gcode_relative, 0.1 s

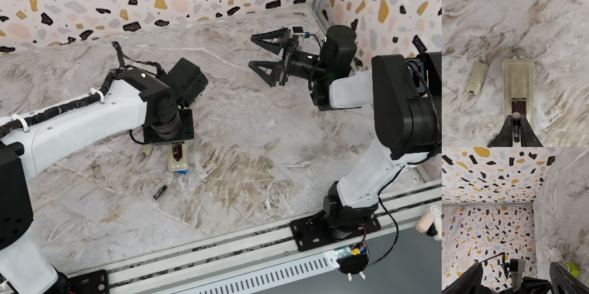R 387 -216 193, 60 80 -1, -2 -1 -100, 74. L 272 10 96, 33 -4 -94, -14 -99 0, 9. Camera -126 -4 698, 49 -12 -86, -25 -97 0

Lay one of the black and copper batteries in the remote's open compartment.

T1 G91 G1 X0.0 Y0.0 Z0.0 A0.0 B0.0 C0.0 S74.0
T2 G91 G1 X0.4 Y0.7 Z-3.0 A0.0 B0.0 C0.0 S3.7
